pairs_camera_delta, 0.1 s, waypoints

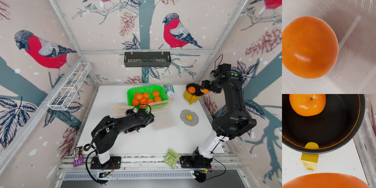R 505 -41 723, 17 19 97, 96 21 -21, 71. L -102 249 709, -60 38 70, 73 -8 68, 87. Camera 804, -1 -64 -77

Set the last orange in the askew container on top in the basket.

R: position x=+1 y=+4 z=+20 rotation rx=+0.5 ry=-4.3 rz=-2.0 grip=-6 | L: position x=-10 y=-3 z=-12 rotation rx=-0.1 ry=-1.5 rz=+1.7 grip=+1
